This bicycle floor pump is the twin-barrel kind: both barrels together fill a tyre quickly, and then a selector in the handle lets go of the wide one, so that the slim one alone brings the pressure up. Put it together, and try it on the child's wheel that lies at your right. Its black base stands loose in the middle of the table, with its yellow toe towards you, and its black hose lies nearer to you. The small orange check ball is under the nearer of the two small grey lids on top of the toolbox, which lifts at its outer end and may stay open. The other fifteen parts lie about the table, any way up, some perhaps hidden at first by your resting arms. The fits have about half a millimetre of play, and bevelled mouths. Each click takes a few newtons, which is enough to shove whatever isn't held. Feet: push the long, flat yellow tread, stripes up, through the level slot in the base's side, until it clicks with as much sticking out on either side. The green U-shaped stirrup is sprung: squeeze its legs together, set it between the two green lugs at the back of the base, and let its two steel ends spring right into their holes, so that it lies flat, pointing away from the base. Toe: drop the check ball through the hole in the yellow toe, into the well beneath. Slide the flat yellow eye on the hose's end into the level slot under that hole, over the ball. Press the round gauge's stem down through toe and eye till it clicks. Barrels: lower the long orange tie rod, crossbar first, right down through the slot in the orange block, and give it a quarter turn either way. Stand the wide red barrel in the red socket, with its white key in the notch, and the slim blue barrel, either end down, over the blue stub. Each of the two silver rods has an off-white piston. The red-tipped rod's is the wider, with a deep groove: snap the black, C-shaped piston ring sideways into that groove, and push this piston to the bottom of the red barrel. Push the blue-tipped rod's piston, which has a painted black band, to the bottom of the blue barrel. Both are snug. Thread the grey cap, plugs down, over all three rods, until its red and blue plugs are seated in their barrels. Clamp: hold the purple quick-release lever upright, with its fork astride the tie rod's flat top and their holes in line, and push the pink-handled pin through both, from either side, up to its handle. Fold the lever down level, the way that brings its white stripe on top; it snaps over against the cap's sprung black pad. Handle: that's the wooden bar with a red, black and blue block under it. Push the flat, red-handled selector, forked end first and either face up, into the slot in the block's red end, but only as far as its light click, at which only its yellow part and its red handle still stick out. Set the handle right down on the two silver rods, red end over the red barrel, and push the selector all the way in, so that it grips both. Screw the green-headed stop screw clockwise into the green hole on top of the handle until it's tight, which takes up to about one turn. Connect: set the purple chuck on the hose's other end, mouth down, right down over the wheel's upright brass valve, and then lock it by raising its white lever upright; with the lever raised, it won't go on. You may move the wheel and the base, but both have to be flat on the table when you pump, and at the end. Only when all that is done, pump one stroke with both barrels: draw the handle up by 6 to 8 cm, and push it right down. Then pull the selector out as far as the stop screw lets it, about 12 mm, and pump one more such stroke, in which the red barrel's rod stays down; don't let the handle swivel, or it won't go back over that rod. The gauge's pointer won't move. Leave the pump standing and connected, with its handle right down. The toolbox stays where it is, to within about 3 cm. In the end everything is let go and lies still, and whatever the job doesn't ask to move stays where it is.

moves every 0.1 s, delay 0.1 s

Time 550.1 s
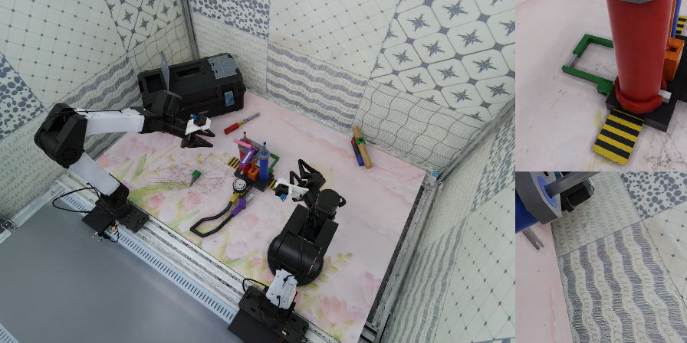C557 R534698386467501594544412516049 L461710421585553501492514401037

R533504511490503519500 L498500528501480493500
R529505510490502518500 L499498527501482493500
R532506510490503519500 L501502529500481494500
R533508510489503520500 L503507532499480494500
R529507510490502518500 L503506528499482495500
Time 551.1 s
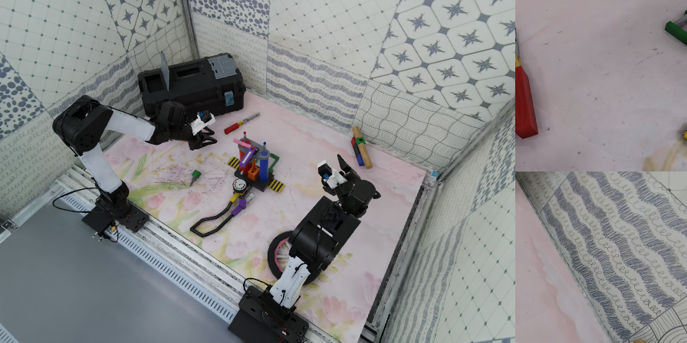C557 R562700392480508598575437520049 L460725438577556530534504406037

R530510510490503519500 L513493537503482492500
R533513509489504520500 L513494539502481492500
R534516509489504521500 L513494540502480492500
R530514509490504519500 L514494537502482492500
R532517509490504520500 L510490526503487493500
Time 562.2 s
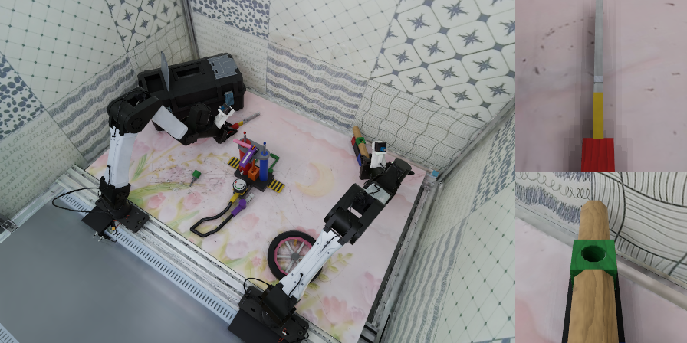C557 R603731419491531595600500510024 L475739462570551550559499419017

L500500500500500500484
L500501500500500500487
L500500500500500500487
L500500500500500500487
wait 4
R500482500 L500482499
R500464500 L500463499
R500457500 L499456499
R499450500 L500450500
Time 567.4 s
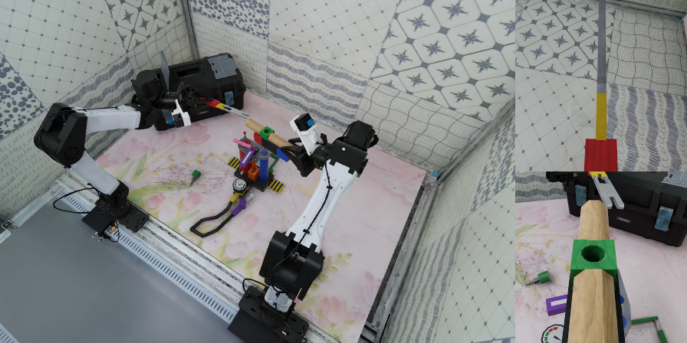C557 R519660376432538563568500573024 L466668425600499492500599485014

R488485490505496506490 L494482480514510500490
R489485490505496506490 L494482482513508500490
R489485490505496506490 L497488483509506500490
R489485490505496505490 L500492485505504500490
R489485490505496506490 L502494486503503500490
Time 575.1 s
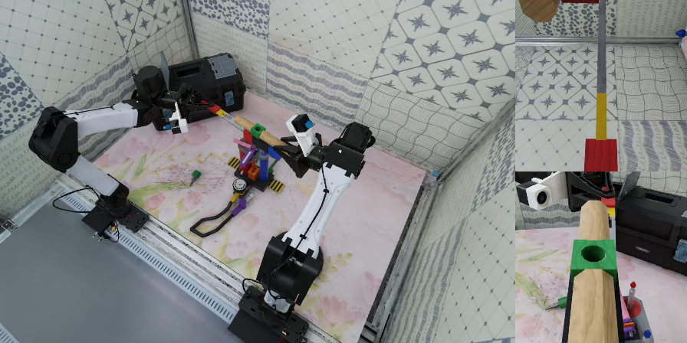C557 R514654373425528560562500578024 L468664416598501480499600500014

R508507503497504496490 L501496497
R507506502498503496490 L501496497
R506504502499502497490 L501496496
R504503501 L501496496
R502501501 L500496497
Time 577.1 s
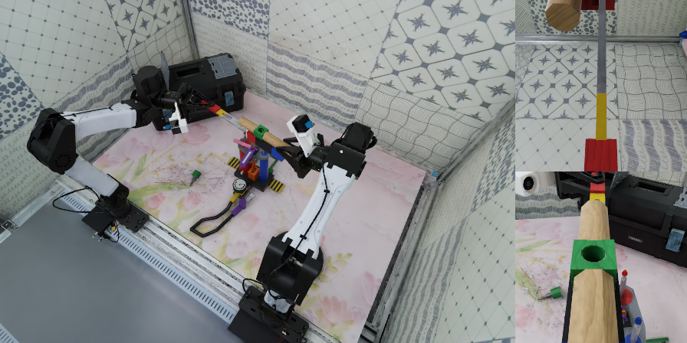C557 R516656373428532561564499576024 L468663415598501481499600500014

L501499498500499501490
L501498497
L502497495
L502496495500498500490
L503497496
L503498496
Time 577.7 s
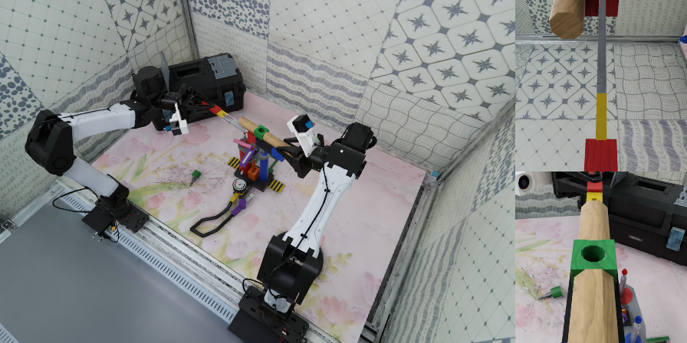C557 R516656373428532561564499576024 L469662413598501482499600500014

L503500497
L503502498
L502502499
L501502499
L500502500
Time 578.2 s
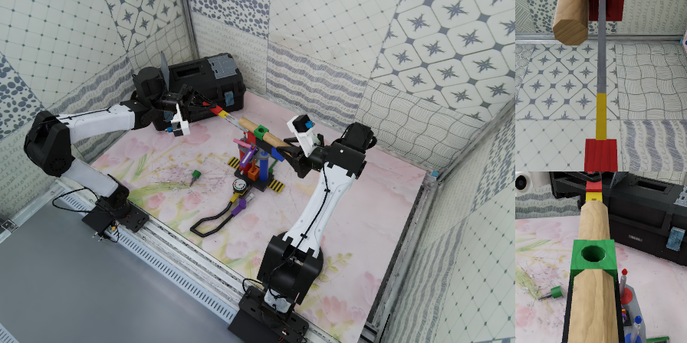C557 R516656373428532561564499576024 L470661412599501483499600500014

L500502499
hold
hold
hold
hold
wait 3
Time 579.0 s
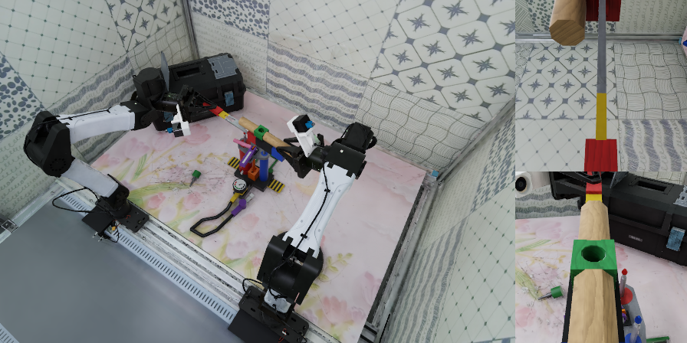C557 R516656373428532561564499576024 L470662412599502483498600500014

hold
L501500499
L502501499
L503501498
L504501498
L505500498
L505500497
L505500497
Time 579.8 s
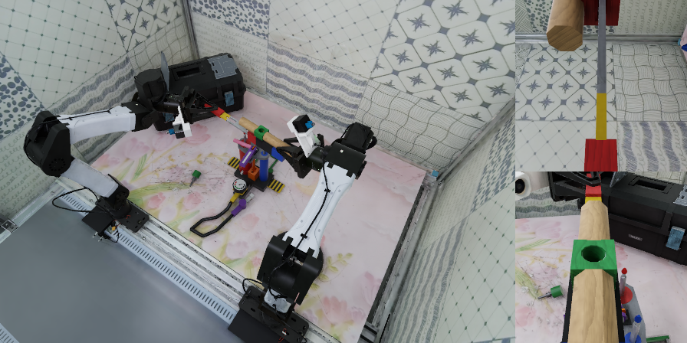C557 R516656373428532561565499576024 L471662411599502484498600499014

L505500496500500499490
L505500496
L505500496
R499498500 L504499497
L503500498
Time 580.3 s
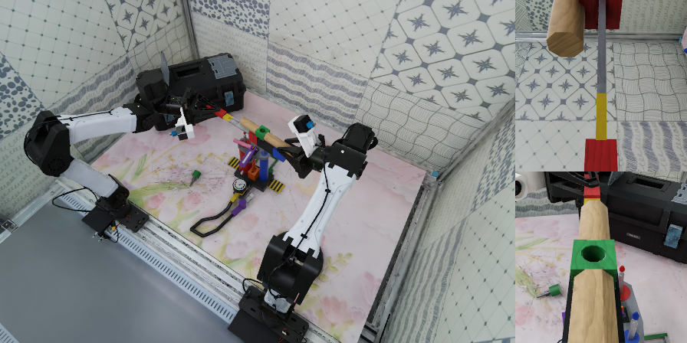C557 R517656373429532562565499576024 L473663410599502485498600499014

R498498500 L502500498
R498498500 L502500498
R498498500 L502500498
R498498500 L502499498
R498498500 L502500498
R498498500 L501500498
R498499500
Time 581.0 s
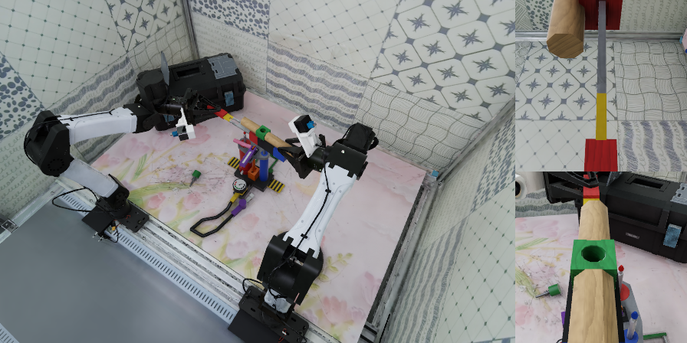C557 R517656373429532562565499576024 L473662410599502485498600499014

R498499500
R498499500
R498499500
R498499500
R498499500
R498499500
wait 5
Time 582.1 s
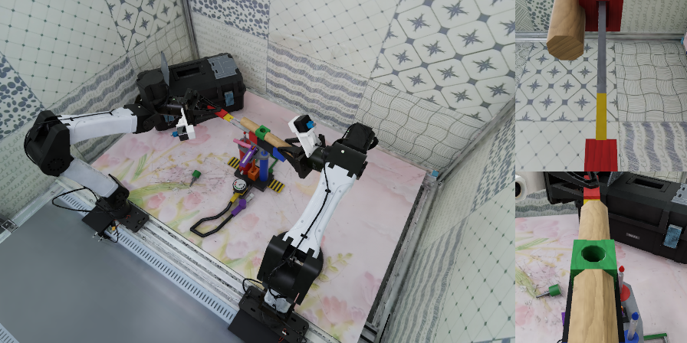C557 R516656373428532562565499576024 L474662410599501484499600500014

hold
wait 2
L500500501500500500508
hold
L502500499
L505500496
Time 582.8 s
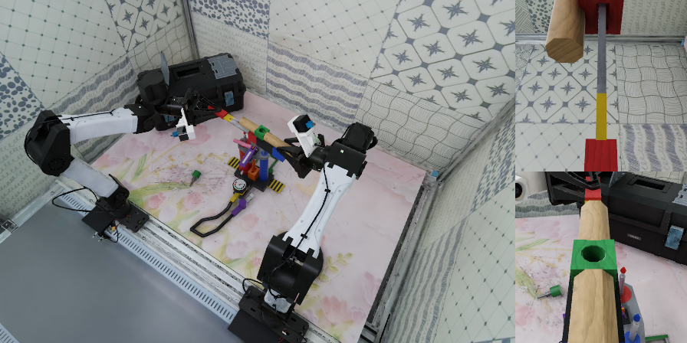C557 R516656373428532562565499576024 L474662409599501484499600500014

L507500494
L509500493
L509500494
L509500494
L507500496
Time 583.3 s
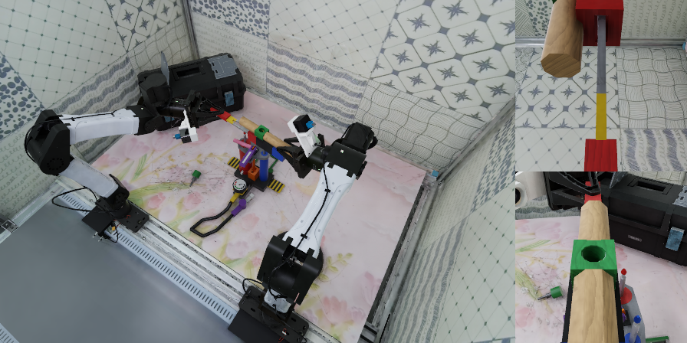C557 R516656373428532561565499576024 L476662407599501484499600500014

L507500496
L507500496
L507500497
L506500497
L505500497
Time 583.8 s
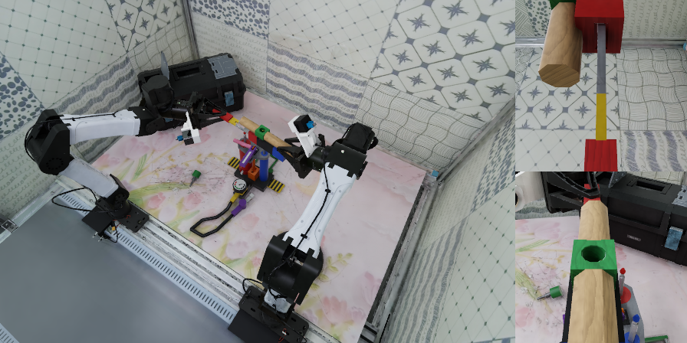C557 R517656373428532562565499576024 L478662406599501485499600499014

L504500497
L504500497
L503500497
L503500497
L503500497
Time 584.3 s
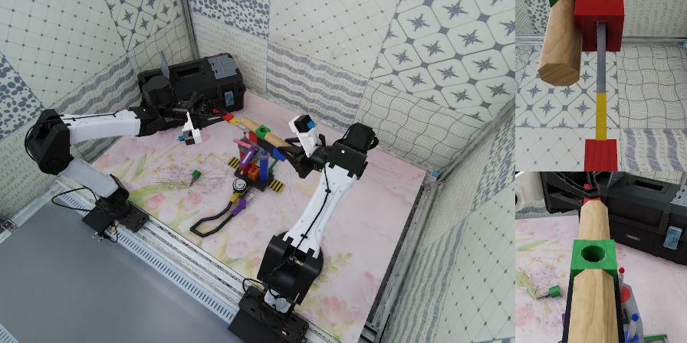C557 R517656373429532562565499576024 L478663406599501485499600499014

L503500497
L503500497
L503500497
L502499497
L502499497
L502499496
L503499498500503500500
L504499500500504500500
L506498498500505500500
L506498496500503500500
L504498496
L505498496
L506498496
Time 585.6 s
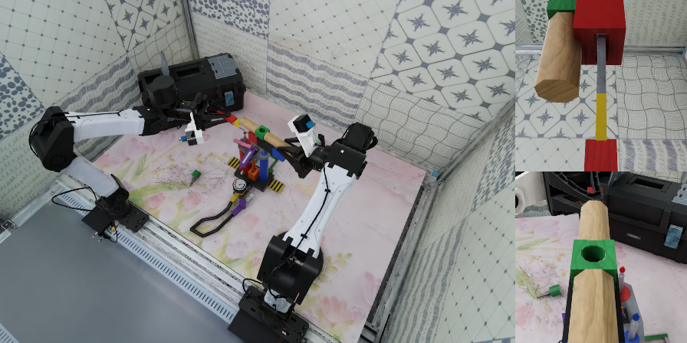C557 R516656374428532562565499576024 L481663404598501481499600499014

L504498498
L502498500
L500498502
L500498502
L500499502
L500499502
L500499502
L500499502
L500498502
L500499502
L500499502
L500499502
L500499502
L500499502
L500499502
hold
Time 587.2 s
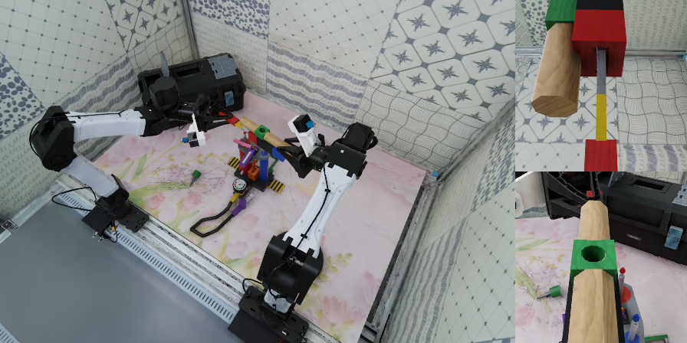C557 R516656374428532562565499576024 L482662403598501481499600499014

hold
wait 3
L502500499
L504500497
L506499495
L508500494
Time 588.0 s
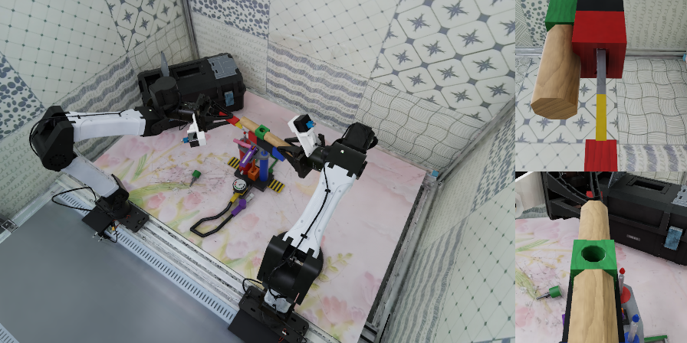C557 R516656374428532562565499576024 L483662402598501481499600499014

L506500496
L506500496
L506500496
L506500496
L506501496
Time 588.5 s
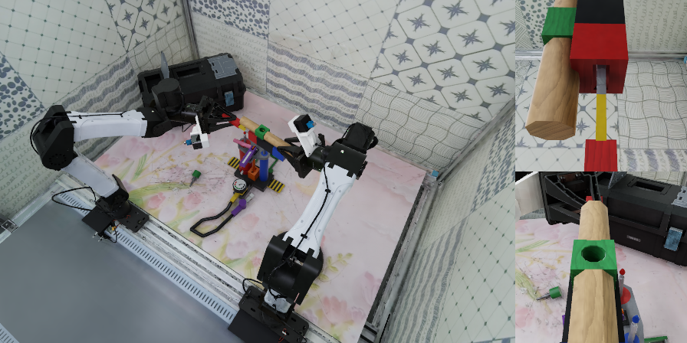C557 R516656374428532562565499576024 L485662400598501481499600499014

L507501495
L506501496
L504501498
hold
hold
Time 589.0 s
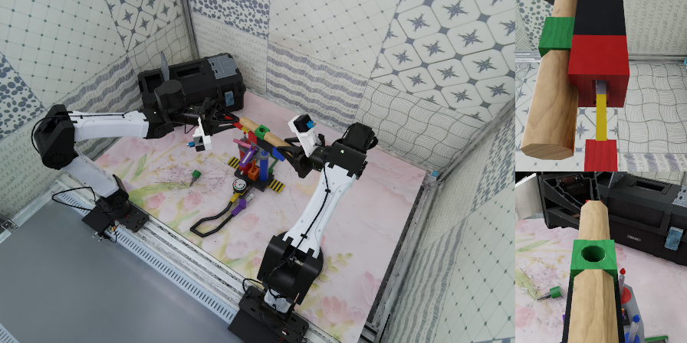C557 R516656373428532562565499576024 L487662399598501481499600499014

hold
L502500499
L504500498
L505500497
L505500497
L503500498
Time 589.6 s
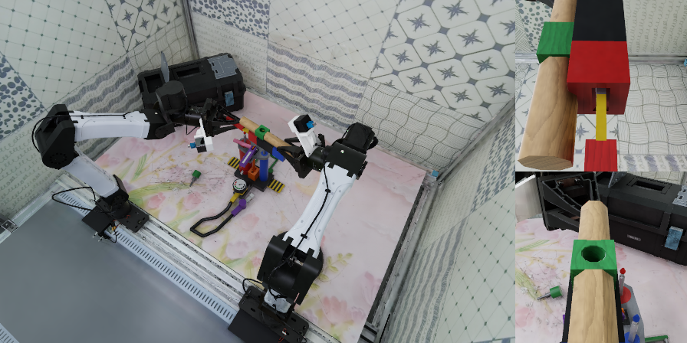C557 R516656373428532562565500576024 L488662398598501481499600499014

hold
hold
hold
L501501500500500500490
L501502499
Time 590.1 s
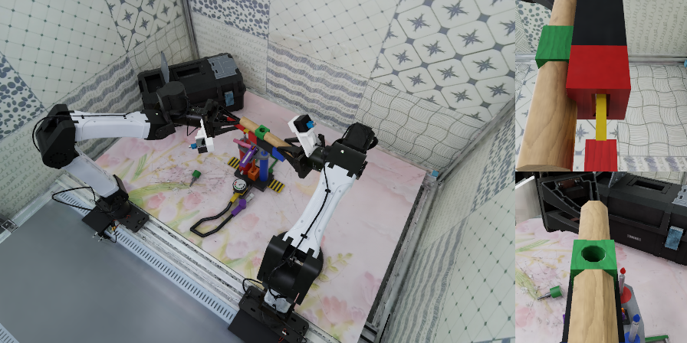C557 R516656373428532562565500576024 L489662398598501481499600499014

L501502499500500500523
L501502499500500500523
L500501500500500500518
L499500503
L498500504
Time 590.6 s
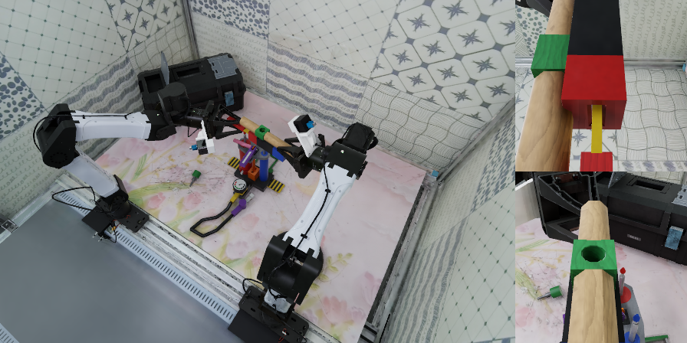C557 R516656373428532562565499576024 L489663396598501479498600499035

L498500504
L498500504
L498499504
L498500504
L499500503
L498499503
L498499504
L498500503
L498499503
L498500503
L498500503
L498500503
L498500503
L498499503
L498500503
L499500502
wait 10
L488502509
L477502520
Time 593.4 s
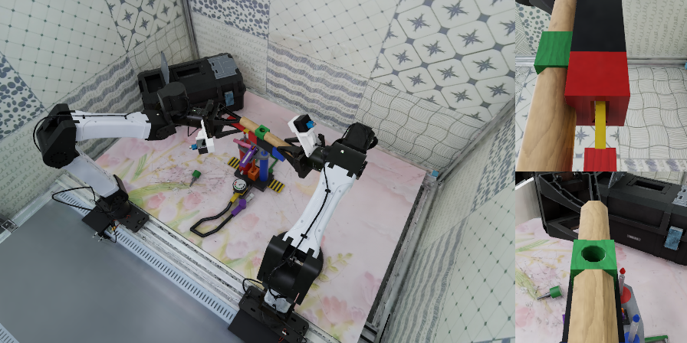C557 R516656373428532562565499576024 L489663398598501481499600499035

L476501520
L472496516
L469495513501504499500
L473495507501505499500
L474503511501503499500
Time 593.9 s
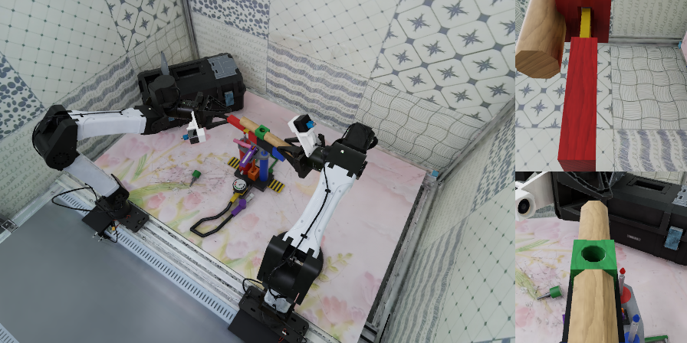C557 R516656373428532562565499576024 L478665411599502486498600498035

L476511511501503499500
L477516513501502499500
L479521517501500499500
L484527516501500499500
L486533517501499500500
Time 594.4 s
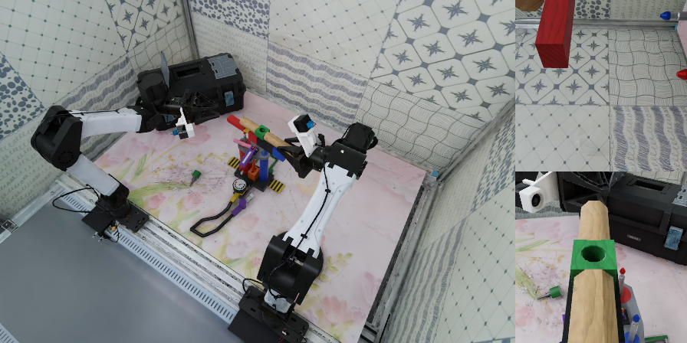C557 R516656373428532562565499576024 L469672419599501489499600498035

L491522511
R495504512500498500490 L490520512502499499465
R490508525500496500490 L489521514503498498465
R487513536500494500490 L486530519502497499485
R494513531499497500490 L490524513
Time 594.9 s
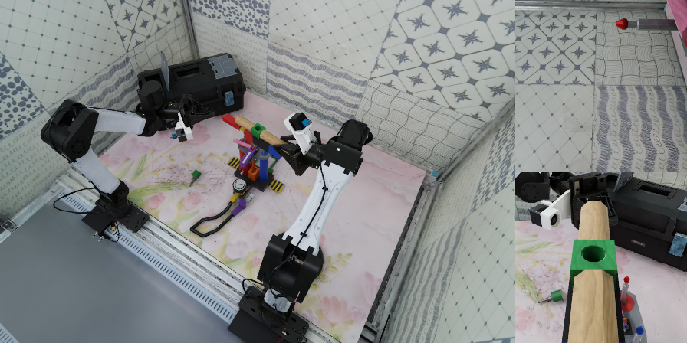C557 R512657378424531558560499580024 L464684427600502494498600498000

R498512534500498500490 L495509504
R498506534501498499490 L499497497503502498500
R495505535502497499490 L501497496502502499500
R495506533501497498490 L501499497
R499505522 L500501497
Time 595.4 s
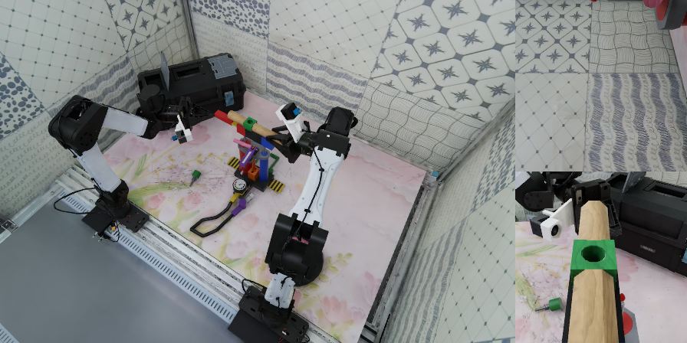C557 R508662389421531552555501583024 L463686429600501495499600500000

R501504518 L501501497
R501504515 L501501497
R500506516 L500501497
R500508516 L501501497
R502509514 L501501497
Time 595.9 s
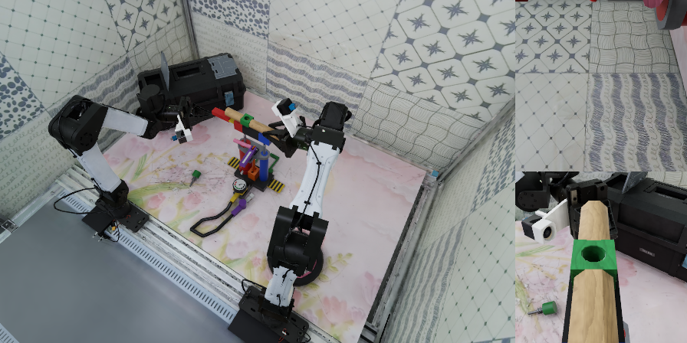C557 R507663393420531552554499584024 L463686429600501495499600500000

R502510513 L501501497
R502512513 L500501497
R501514513 L501501497
R501515512 L501501497
R503514511 L500501497
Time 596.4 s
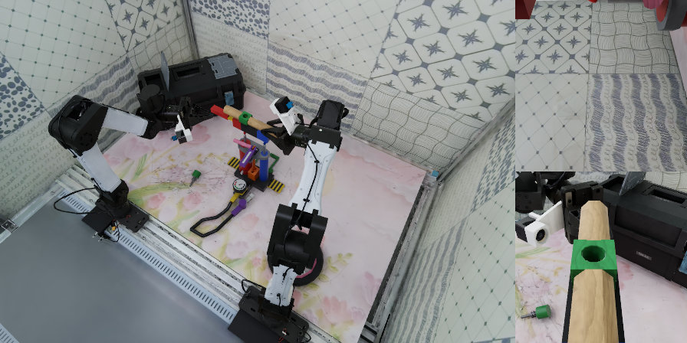C557 R506664395420531552554498584024 L463686429600501495499600500000

R504512509 L500501497
R504510508 L501501497
R504509507 L501501498
R503509506 L501501497
R503509506 L500501498
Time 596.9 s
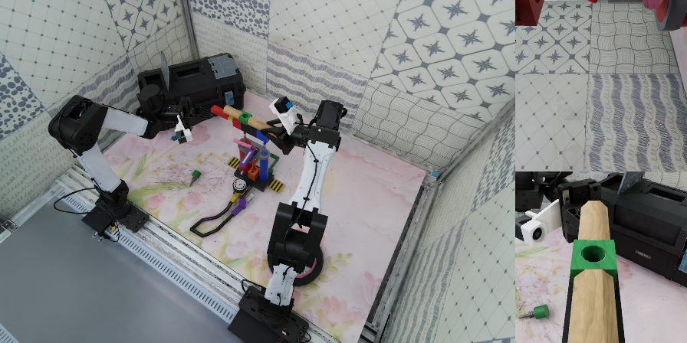C557 R506664396421531552555498584024 L462686429600501495499600500000

R503509506 L500501498
R503510506 L501501497
R503510506 L501501498
R503509505 L501501498
R503507505 L500501498
R503507504 L501501498
R502506504 L501501498
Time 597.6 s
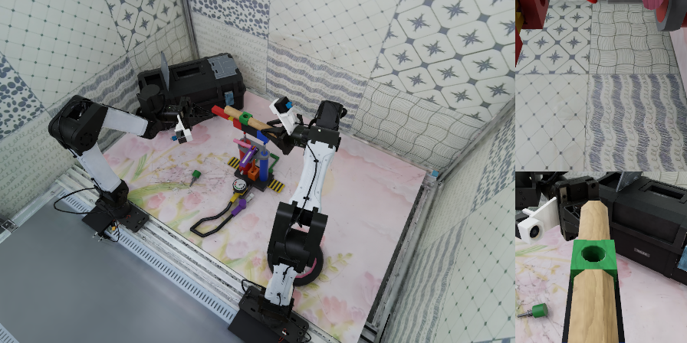C557 R506665397421531553555499583024 L462686429600501495499600500000

R502506504 L501501498
R503506504 L501501498
R503506504 L501501498
R502506504 L500501498
R502506504
R502506504
R502506504
R502506504
R502506503
R502504502
R501502501
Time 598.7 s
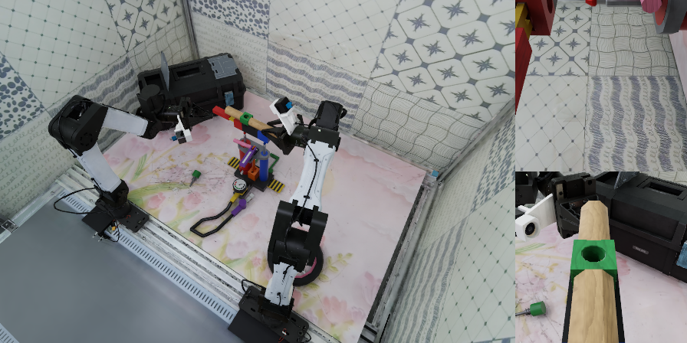C557 R506667398421532553556499583024 L462686429600501494499600500000

hold
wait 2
R502503500
R504506501
R505510501
R505511501
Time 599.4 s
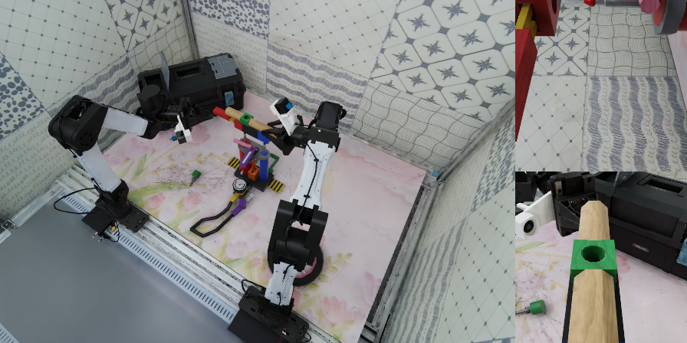C557 R506668398421532553556500583024 L462687429600501494499600499000

R505511500
R504509500502501500490
R504508500
R503507500
R503502500503500500490
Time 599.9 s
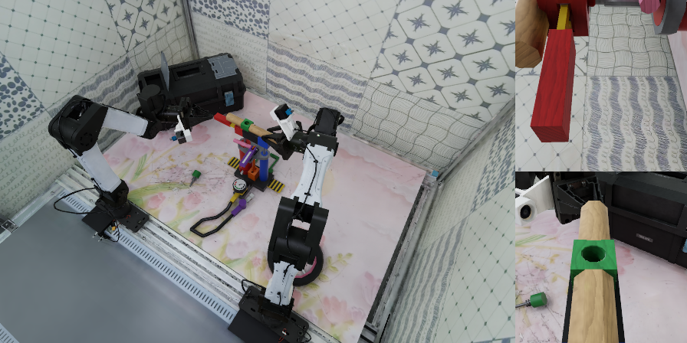C557 R507675398421533552556502583024 L462687429600501494499600499000

R503501499
R503500499
R503502498
R503505499
R503504499
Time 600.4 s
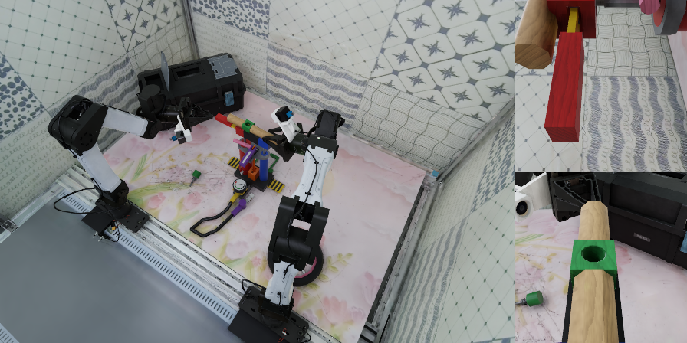C557 R507676398421531553556501583024 L462687429600501494499600499000

R502503499
R502502499
R502501499
R502501499
R502499499
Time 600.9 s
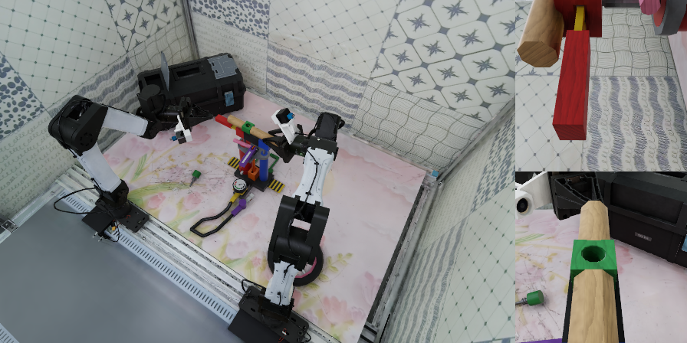C557 R507677398421531553556501583024 L462687429600501494499600499000

R502499499
R502498499
R502498500
R502498500
R502498499
R502498500
R502498500
R502498500
R502498500
R502498500
R502498500
R502498499
R502498499
R502498499
R501498499
R501498499
R501498499
R501498499
R501498499
R501498499
R500497499
R500497499
R500497499
R500499499
R500502499
R500505499
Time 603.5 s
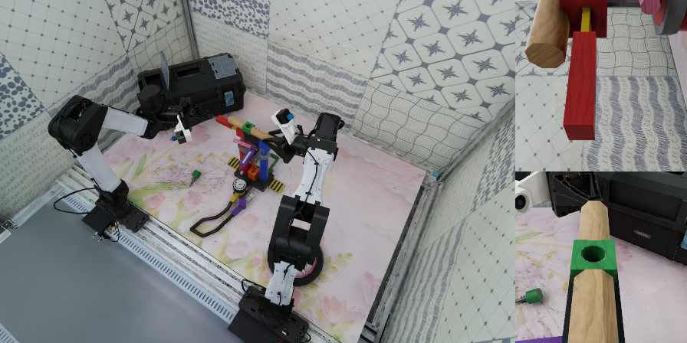C557 R507678398421532553556501583024 L462686428600501494499600499000

R500505500
R501506500
R502506500500501499490
R502504500
R502507500498501499490
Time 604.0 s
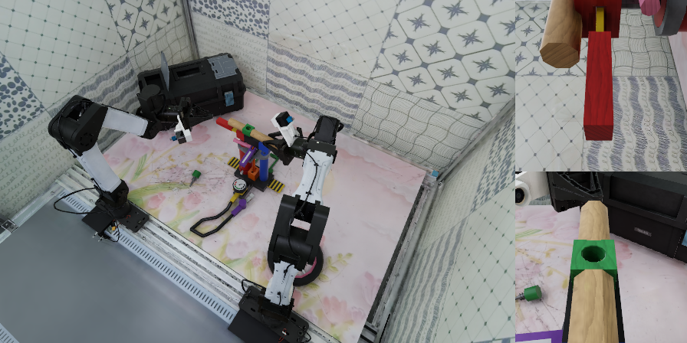C557 R507680398421531553556501583024 L462686428600501494499600499000

R502510500497501499490
R502510500497502499490
R502510500497502499490
R502510500497502499490
R503510500496502498490
R503510499496502498490
